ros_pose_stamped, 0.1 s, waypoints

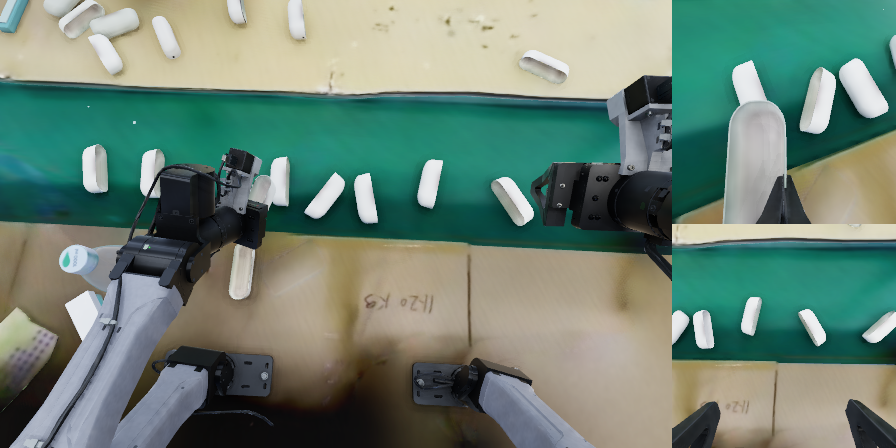R 272 -272 303, 48 1 -88, 1 -100 0, 92. L 288 157 107, 52 -35 -78, -29 -93 22, 0. Camera 103 16 702, 27 1 -96, 5 -100 0
right_pose: {position: {x: 0.2721, y: -0.2717, z: 0.3031}, orientation: {x: -0.969, y: -0.006, z: -0.247, w: 0.003}}
right_gripper: {position: 0.0920}
left_pose: {position: {x: 0.2881, y: 0.1568, z: 0.1074}, orientation: {x: 0.937, y: -0.110, z: 0.295, w: 0.150}}
left_gripper: {position: 0.0000}

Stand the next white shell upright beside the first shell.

right_pose: {position: {x: 0.2721, y: -0.2716, z: 0.3032}, orientation: {x: -0.969, y: -0.006, z: -0.247, w: 0.003}}
left_pose: {position: {x: 0.2428, y: 0.1433, z: 0.0993}, orientation: {x: 0.947, y: -0.035, z: 0.319, w: 0.024}}
